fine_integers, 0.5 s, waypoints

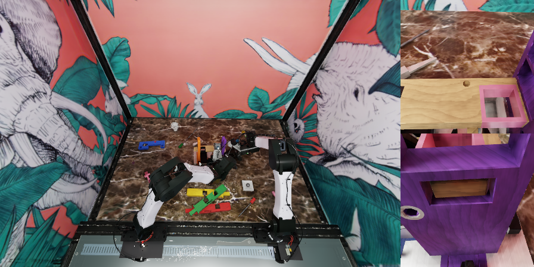R 415 -110 26, -4 92 -40, 100 2 -3, 0. L 380 -36 81, 91 4 -41, 5 -100 0, 18. Camera -129 56 874, 64 -1 -77, 1 -100 1
41522,-11049,2559,-14936,-14948,-9420,0,37997,-3626,8123,-26140,-656,-16996,1845

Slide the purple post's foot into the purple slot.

41541,-11203,2264,-15004,-14962,-9416,0,35464,-3660,9404,-26148,-683,-17043,1802
